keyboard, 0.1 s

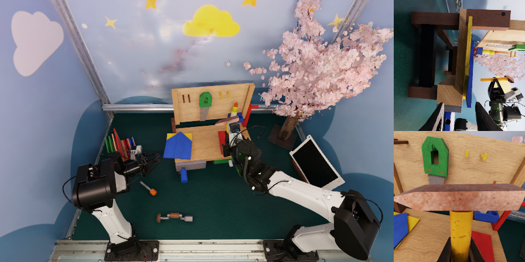R 137 616 495, -20 15 97, 97 -13 22, 20. L -174 775 471, 86 8 51, 5 -100 7, 40. Camera 897, 1 77 63, 100 -1 0

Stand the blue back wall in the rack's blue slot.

R> a1 w5 x20
